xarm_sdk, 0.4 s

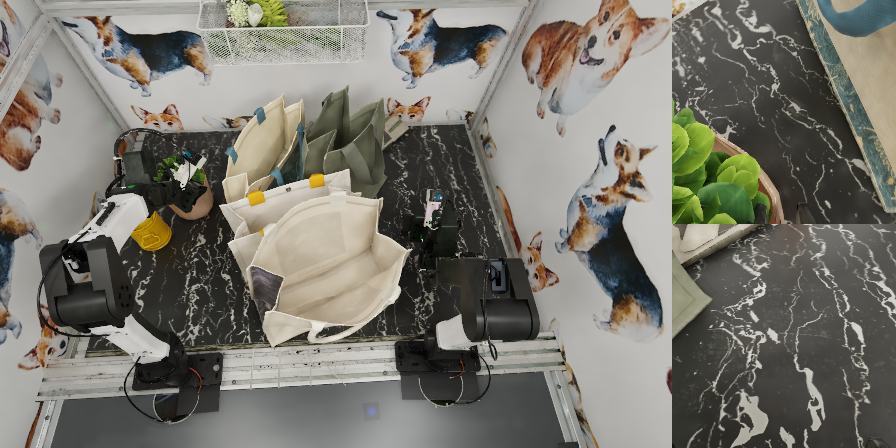R 362 -324 62, 87 -4 -48, -7 -100 -4, 91. L 440 275 125, 60 -39 -69, -62 -78 -10, 16. Camera -132 -48 921, 49 -3 -87, -6 -100 1
right.set_servo_cartesian([362.4, -323.5, 61.7, -175.3, -60.9, -8.2])
right.set_gripper_position(850)
left.set_servo_cartesian([440.0, 274.8, 124.9, -172.1, -45.5, -44.0])
left.set_gripper_position(152)

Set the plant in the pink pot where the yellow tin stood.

right.set_servo_cartesian([362.6, -323.5, 61.9, -175.2, -60.9, -8.2])
left.set_servo_cartesian([437.1, 279.0, 114.7, -173.1, -43.9, -41.7])
left.set_gripper_position(149)
